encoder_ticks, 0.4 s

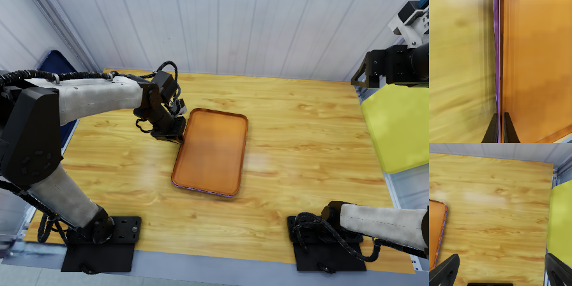R joints -13 78 97 -83 -7 -12, 279 -355 299, 45 1 -89, 1 -100 -1, 94. L joints -26 105 65 -46 20 -16, 271 111 31, -10 -34 -93, -18 -92 35, 6. Camera -33 0 615, 45 0 -89, 0 -100 0
1898,2934,3154,1101,1973,1909,94,1749,3246,2789,1525,2280,1869,6

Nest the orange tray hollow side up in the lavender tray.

1898,2934,3154,1101,1973,1909,94,1749,3239,2779,1534,2279,1869,19
